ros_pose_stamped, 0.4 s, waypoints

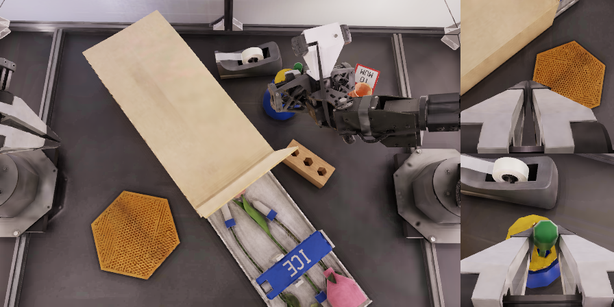R 206 -139 159, 73 22 -65, 30 -95 2, 15. L 1 225 342, 0 -57 -82, -100 0 0, 0. Camera -148 -5 773, 30 0 -95, 1 -100 1
right_pose: {position: {x: 0.2056, y: -0.1390, z: 0.1594}, orientation: {x: -0.898, y: -0.145, z: -0.413, w: 0.054}}
right_gripper: {position: 0.0150}
left_pose: {position: {x: 0.0013, y: 0.2249, z: 0.3424}, orientation: {x: 0.674, y: -0.675, z: 0.213, w: 0.211}}
left_gripper: {position: 0.0000}

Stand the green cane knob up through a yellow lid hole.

right_pose: {position: {x: 0.2097, y: -0.1443, z: 0.1678}, orientation: {x: -0.906, y: -0.130, z: -0.396, w: 0.075}}
right_gripper: {position: 0.0000}
left_pose: {position: {x: 0.0011, y: 0.2250, z: 0.3423}, orientation: {x: 0.674, y: -0.675, z: 0.213, w: 0.211}}
